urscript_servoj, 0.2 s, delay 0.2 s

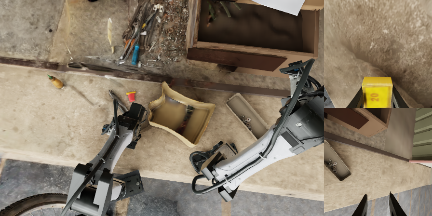R joints -69 65 108 -88 1 -62, 72 -424 397, 24 -67 -70, -22 -74 63, 30. L joints -35 87 46 -53 -5 -93, 186 108 31, 1 11 -99, 85 -52 -5, 36. Camera 16 20 972, 27 -9 -96, -31 -95 0
servoj([-1.2086, 1.1386, 1.8892, -1.5411, 0.0241, -1.0859]) # right
rq_move(173) # right
servoj([-0.6108, 1.5122, 0.8106, -0.9288, -0.0910, -1.6273]) # left
rq_move(156) # left

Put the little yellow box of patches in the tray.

servoj([-0.9160, 1.5609, 1.2588, -1.1965, -0.1699, -1.5697]) # left
rq_move(185) # left
